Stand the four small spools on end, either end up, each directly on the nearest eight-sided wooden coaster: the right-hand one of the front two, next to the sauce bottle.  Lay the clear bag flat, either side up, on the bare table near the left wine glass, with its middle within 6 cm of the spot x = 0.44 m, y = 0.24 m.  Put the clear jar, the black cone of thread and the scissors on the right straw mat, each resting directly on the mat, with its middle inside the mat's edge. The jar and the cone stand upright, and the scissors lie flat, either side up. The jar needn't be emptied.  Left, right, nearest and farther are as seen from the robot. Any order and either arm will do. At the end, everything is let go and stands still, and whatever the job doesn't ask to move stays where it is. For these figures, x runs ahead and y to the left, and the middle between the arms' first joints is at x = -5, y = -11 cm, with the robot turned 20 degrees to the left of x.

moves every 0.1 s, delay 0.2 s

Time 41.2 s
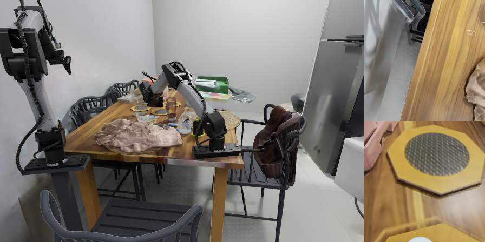C522 R465604580527545585596494473016 L363539484495589546599498514093

R497514504506503502500
R497515503506503501500
R498517502505503501500
R498517501504502500500
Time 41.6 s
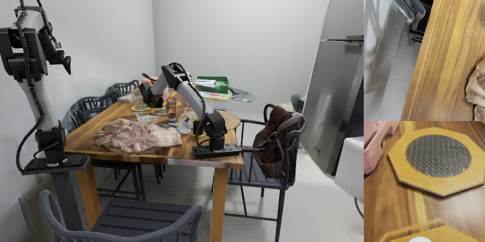C522 R465605581527543586596495472017 L363539484495589546599498514093

R499517500503502500500
R499518500503502499500
R499518499502502499500
R500518499502502499527
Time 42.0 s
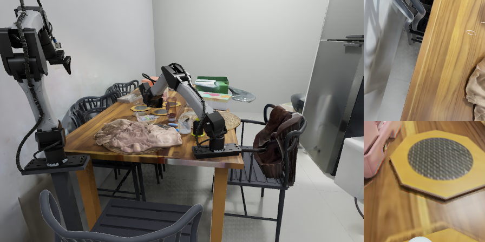C522 R464604581527541587596497471017 L363539484495589546599498514093

R500518499502502499527
R500517498501502499516
R501515497
R501506499
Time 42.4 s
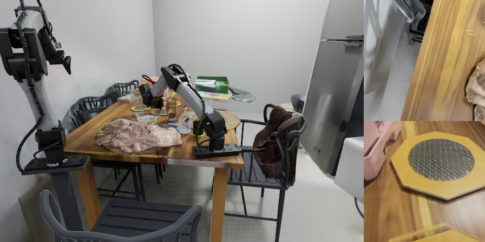C522 R464607581528540587595498470042 L363539484495589546599498514093

R501494501
R501490502
R500490502
R500491502
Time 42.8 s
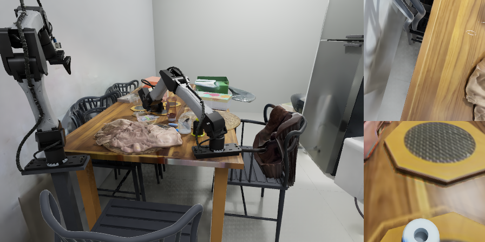C522 R464611580529540587595496470042 L363539484495589546599498514093

R500491502
R500491502
R500491502
R500491502
R499491502
R499492501
R499493501
R499496501
hold
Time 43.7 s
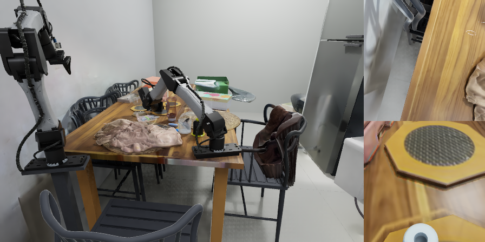C522 R464610581529540587595497469042 L363539484495589546599498514093

R500502500
R500502500
R500502500
R500502499
R500502500
R500502500
R500502500
R500502499
R500502500
R499489497
R498477494
R499467490497499499500
R499460488496498500500
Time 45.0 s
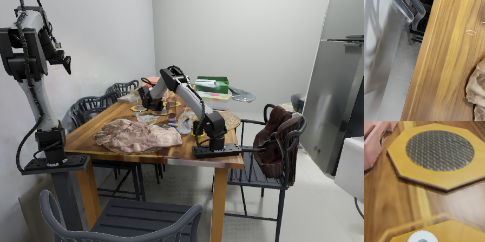C522 R464608581529539587595497469042 L363539484495589546599498514093

R501459480490495499500
R504465471484492498500
R510472461477490497500
R514475454474488497500
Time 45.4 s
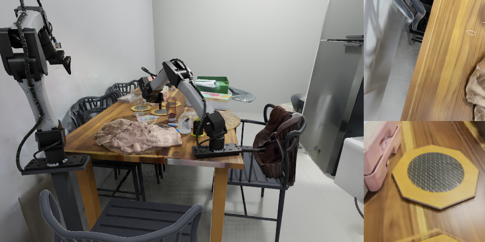C522 R465592578527543586596498472042 L363539484495589546599498514093

R516483451473488496500
R518491451473489496500
R516500456476491495500
R518506455476491495500
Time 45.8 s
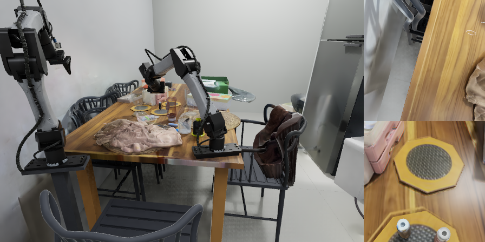C522 R468578566517559579598494483042 L363539484495589546599498514093

R521507454476491495500
R522504455478491496500
R523500455479491497500
R523501454479491497500
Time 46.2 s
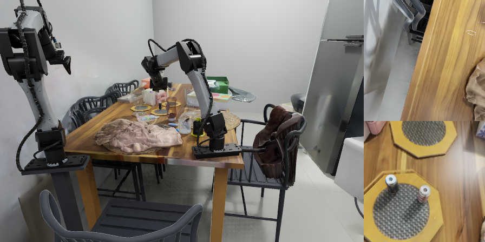C522 R472576555513571569599490491042 L363539484495589546599498514093

R522504454479490497500
R523508453478490497510
R524511451478490497510
R524511452478490497506
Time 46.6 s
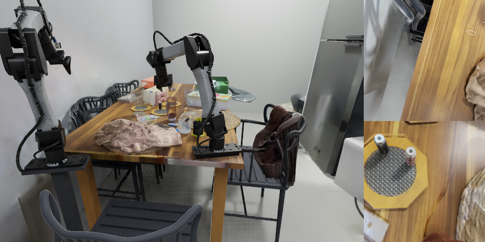C522 R478573543508581558600490499045 L363539484495589546599498514093

R524512451479489498514
R524512450479489498513
R524514450479489498507
R523514451479489498513
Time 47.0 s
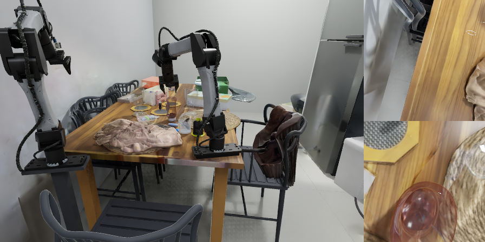C522 R485574531505589545599491509061 L363539484495589546599498514093

R523515451478489498513
R523515451479489498507
R523515451479489498512
R522514453480490498512
